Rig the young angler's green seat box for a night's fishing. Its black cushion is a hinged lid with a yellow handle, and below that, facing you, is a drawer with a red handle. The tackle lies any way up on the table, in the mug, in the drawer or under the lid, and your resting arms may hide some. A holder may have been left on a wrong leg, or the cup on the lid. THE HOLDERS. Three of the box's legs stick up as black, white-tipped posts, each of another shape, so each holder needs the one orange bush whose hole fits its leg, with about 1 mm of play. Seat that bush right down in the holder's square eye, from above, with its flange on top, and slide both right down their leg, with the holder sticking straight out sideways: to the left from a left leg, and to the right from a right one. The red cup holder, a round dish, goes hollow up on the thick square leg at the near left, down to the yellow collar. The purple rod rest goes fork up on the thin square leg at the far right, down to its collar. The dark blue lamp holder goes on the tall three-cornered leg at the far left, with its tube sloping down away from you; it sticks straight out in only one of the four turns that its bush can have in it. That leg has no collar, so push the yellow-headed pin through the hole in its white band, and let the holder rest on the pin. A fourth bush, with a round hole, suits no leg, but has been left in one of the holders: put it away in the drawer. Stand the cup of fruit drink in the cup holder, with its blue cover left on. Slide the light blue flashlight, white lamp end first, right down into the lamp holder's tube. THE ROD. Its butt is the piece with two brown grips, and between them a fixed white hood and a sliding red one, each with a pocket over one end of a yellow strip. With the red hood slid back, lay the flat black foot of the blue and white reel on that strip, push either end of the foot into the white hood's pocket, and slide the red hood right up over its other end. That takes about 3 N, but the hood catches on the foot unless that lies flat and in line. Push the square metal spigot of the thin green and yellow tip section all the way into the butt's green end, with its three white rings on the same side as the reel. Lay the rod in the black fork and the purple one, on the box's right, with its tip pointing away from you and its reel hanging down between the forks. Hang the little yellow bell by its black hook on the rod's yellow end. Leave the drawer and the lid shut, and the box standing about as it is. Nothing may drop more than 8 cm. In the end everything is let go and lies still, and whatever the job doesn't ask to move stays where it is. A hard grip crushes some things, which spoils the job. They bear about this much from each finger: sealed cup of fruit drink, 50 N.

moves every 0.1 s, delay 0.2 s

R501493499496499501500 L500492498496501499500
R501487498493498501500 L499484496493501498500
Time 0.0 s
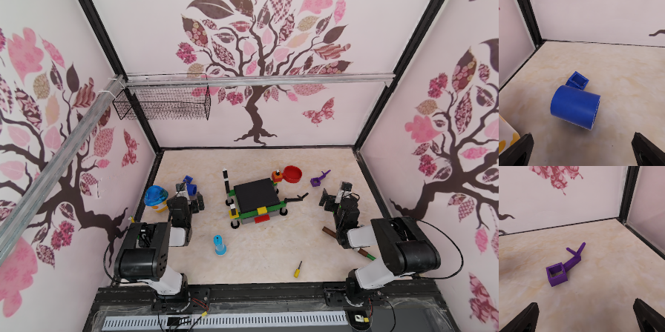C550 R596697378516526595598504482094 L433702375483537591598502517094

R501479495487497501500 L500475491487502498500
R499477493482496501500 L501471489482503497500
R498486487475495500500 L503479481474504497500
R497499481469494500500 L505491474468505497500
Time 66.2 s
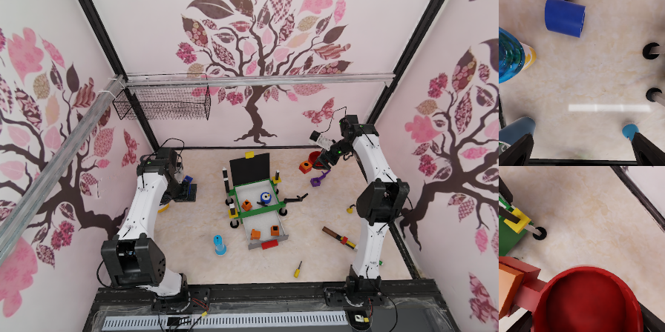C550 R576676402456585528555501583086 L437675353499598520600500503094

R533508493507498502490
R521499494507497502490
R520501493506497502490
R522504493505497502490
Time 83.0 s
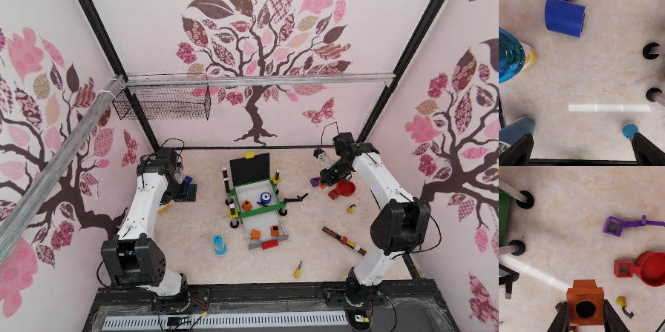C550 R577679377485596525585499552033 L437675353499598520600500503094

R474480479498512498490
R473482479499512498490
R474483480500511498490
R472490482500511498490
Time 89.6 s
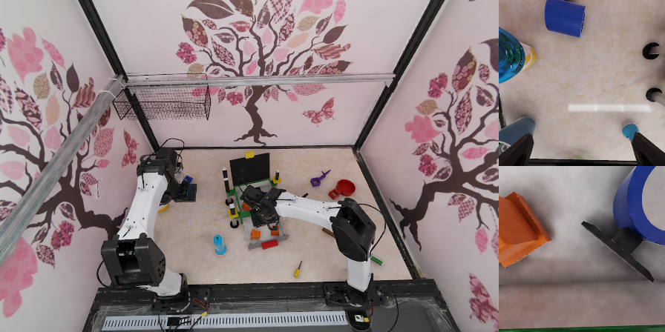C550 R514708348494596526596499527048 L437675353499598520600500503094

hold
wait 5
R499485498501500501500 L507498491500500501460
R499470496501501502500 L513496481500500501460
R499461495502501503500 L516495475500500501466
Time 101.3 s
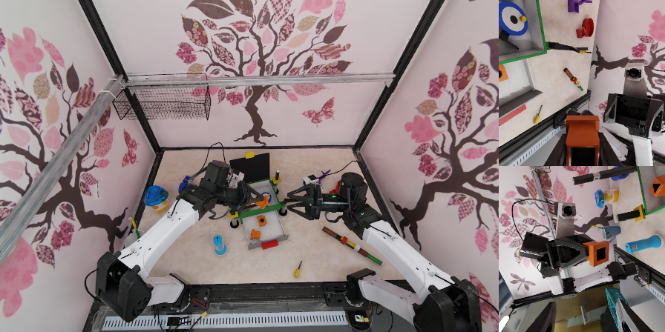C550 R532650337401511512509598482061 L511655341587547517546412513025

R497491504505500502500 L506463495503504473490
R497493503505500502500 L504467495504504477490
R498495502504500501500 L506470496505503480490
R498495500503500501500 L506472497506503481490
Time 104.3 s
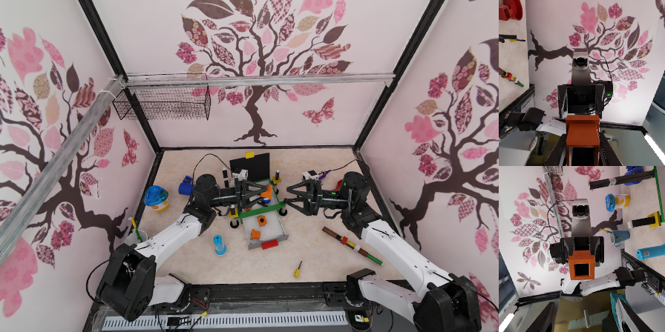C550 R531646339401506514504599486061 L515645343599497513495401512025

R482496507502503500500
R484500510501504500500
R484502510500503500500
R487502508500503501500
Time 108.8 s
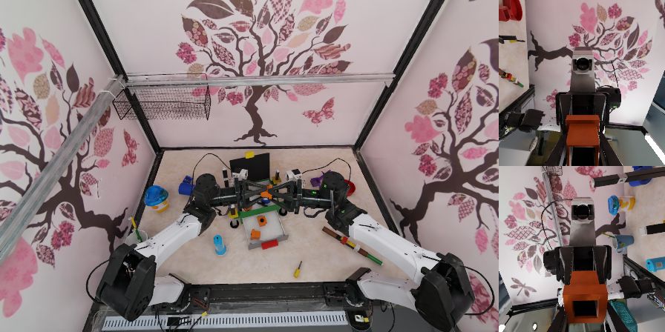C550 R516646341402507517505599488033 L514645343599497513495401512025

L500501500499500500525
R501503499 L499498499
R501505499 L499496498
R501505499 L499496498
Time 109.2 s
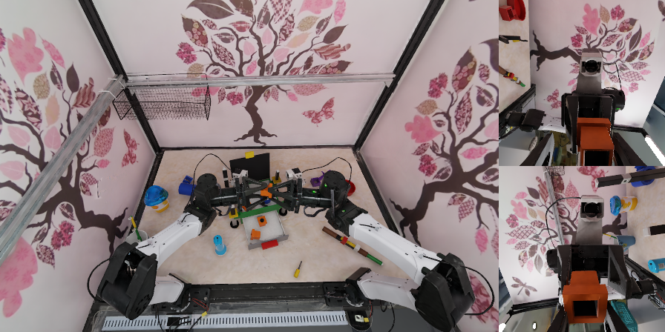C550 R516645341402506517504599489033 L515646344599498513496401514054

R501505499 L499496498
R501505499 L499496498
R501504499 L499496498
R501505499 L500496498
R500504499 L499497499
R500503499 L499497499
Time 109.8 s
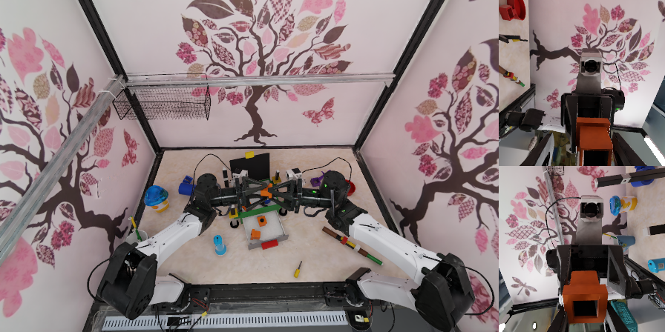C550 R516645341402506517505599489033 L515646344599498513496401514054

hold
hold
hold
hold
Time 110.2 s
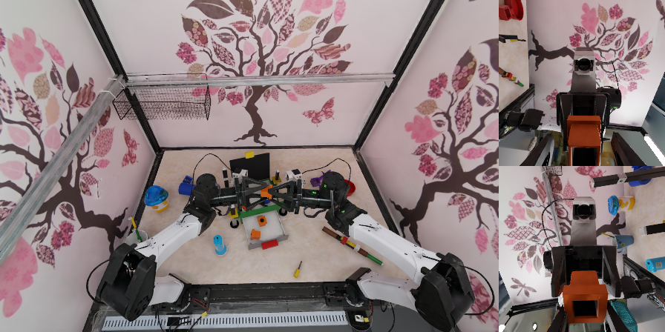C550 R516646341402507517505599488033 L514645343599497513495401513054

hold
L486500498
L471498495501499500500
L473498495
R511498502500501497490 L470503494502501504500
R521497505499502494490 L468511494501502507500
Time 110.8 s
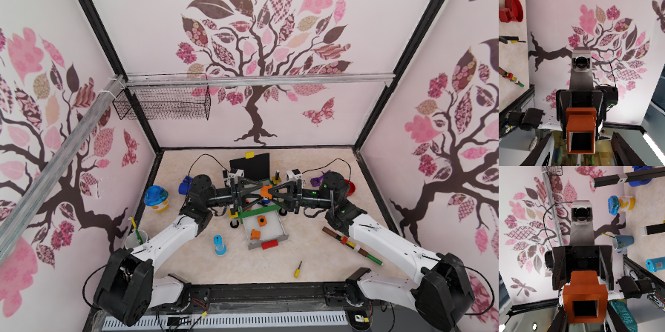C550 R516646341402507517505599488033 L510644343599496515494401511054

R522497506499503493490 L471515495500502508500
R527499512495504489490 L468514495503501512500
R530505516490504484490 L467514494506502517500
R525508513490503486490 L472510496506502515500
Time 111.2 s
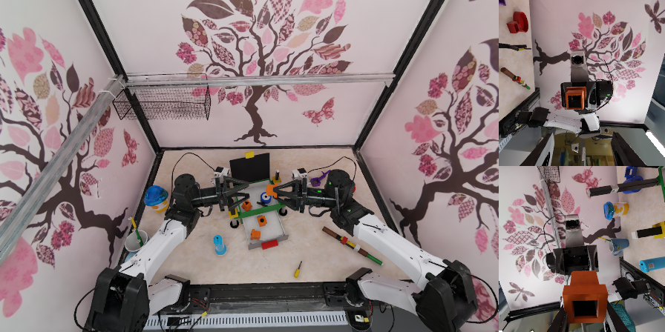C550 R522646343403511520509599487033 L499643342599499517498400507054

R526514512488503485490 L472515496505502516500
R528523511485504483490 L471529494501502518500
R527520511486504484490 L472531495499502516500
R532518512486505483490 L468531494500501518500
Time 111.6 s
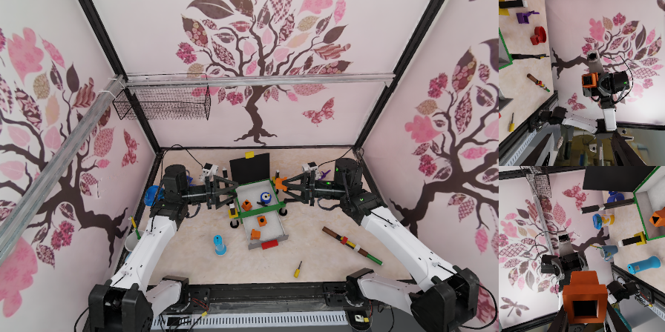C550 R530646348406524525520596481033 L490644343597513520514401497054

R535520512486505481490 L465531489501502520500
R531519511487505484490 L470524489501502517500
R533523510486506482490 L468523487502502519500
R535526508485506481490 L467525485502502520500
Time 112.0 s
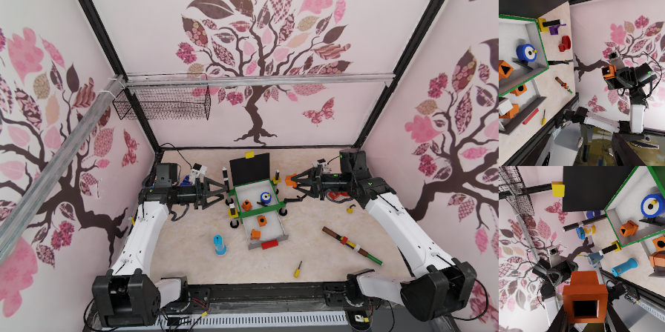C550 R539648354413540529532590470033 L479650345593529524531405494054

R532521509487506483490 L470520488502502517500
R535523509486506483490 L468519489502502518500
R537526508485506482490 L467519489502503519500
R534523508487505484490 L470516491502502516500
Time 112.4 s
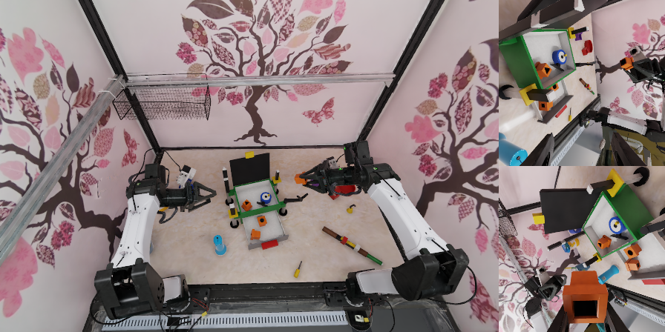C550 R549653359423556530543581459033 L469656343585544528548413490054

R535526508486506483490 L468517490502502517500
R537527507486506483490 L467518490502502517500
R534524506487506484490 L469516491501502516500
R536526507486506484490 L469515492502502516500
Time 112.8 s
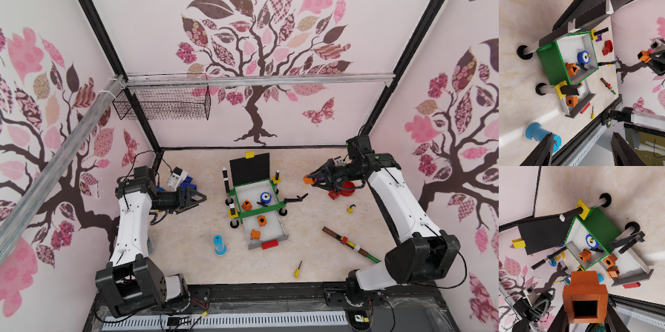C550 R558659364434570528551569449033 L459660342576557532563424486054

R536528507486506483490 L468515493502503517500
R535526507487506485490 L469513493502502515500
R536529507486506484490 L469514494502502516500
R537530506486506484490 L468516494503502516500
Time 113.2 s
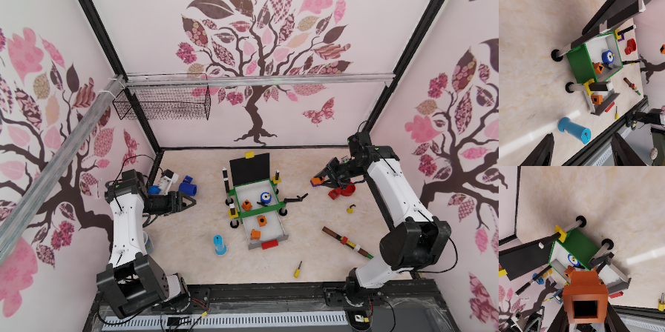C550 R568666369447581526557556440033 L448665342564567537576437483054

R536529507487506484490 L469516495504502516500
R537532506486507484490 L475515495503502513500
R537533507485508484490 L482513495501503511500
R536532507485509484490 L487511495500503509500
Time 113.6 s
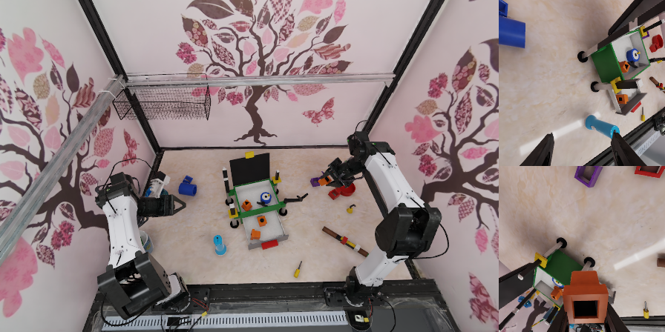C550 R577675373461590521560542432033 L438669342552575541585451480054

R536533508486509484490 L493508495499502505500
R536533508487509484490 L497506494498502502500
R536533509488508484490 L500504493
R535533511489508484490 L501504493
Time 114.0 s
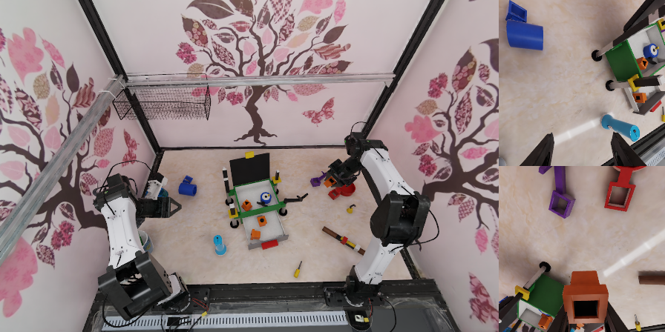C550 R586684378476596514561527425033 L434671342545578543589460478054

R533531511490508485490 L502503493497501499500
R531527509491508486490 L503503493497501498500
R528522506491507488490 L503503493497500498500
R523516502492506491490 L503503494497500498500
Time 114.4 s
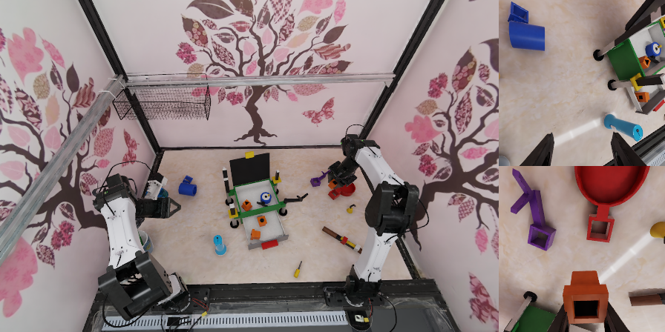C550 R594694382490599508560513421033 L433671342545578543589462477054

R518515499493505494490 L503502496
R514515495494504495490 L502500498
R511516494494504496490
R510518492493504497490
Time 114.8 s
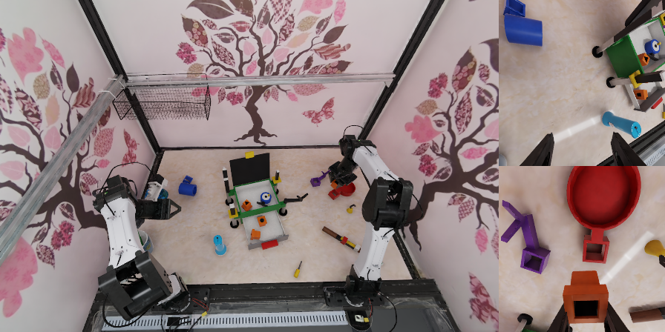C550 R598698386497600507558507419033 L434672341546579541589460477054

R509520490492503498490
R509521489491503498490
R509522489491503498490
R508520488491503498490
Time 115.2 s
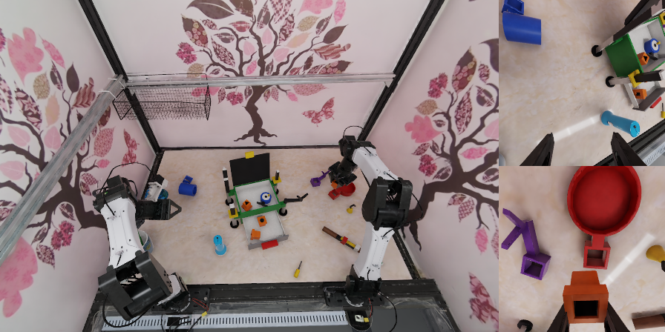C550 R599700387499600508557507418033 L434672340546579541589460478054

R508517488491503498490
R508514488492503498490
R508513488492503499490
R508512487492503499490
